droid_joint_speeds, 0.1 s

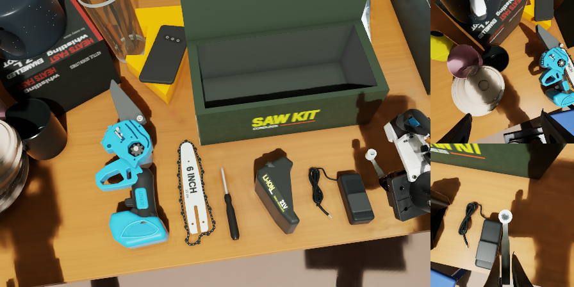R joints 3 56 33 -35 -10 -14, 243 -257 101, 51 21 -83, 35 -94 -2, 12. L joints 26 76 94 -86 17 35, 253 373 295, 45 -10 -89, -21 -98 1, 74. Camera -1 -1 711, 45 4 -89, 3 -100 -4

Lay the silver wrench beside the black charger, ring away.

[-0.21, -0.11, -0.52, 0.38, 0.07, 0.07, 0.92, 0.00, 0.00, 0.00, 0.00, 0.00, 0.00, 0.19]
